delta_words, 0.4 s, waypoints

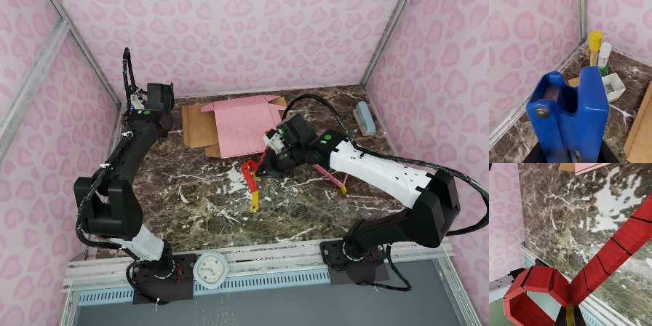R 26 682 378, -71 70 0, 70 71 12, 5. L -350 642 557, -61 59 53, 71 11 70, 39. Camera 869, -2 85 52, 100 3 0

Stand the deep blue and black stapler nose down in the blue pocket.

R left 5 up 55 away 21 tipaway 28 ccw 16 tipleft 23 close 5 L left 46 up 28 away 59 tipaway 26 ccw 13 tipleft 6 close 39
